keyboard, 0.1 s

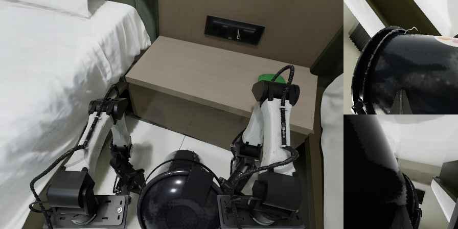R 159 705 121, -63 32 -71, 77 21 -60, 0. L -102 701 167, 71 -5 -70, 50 75 45, 0. Camera 914, -1 80 60, 100 1 0

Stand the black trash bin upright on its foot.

R> d3 r2 w8 k1 e3 l1 L> r2 w9 k1 q1 j1
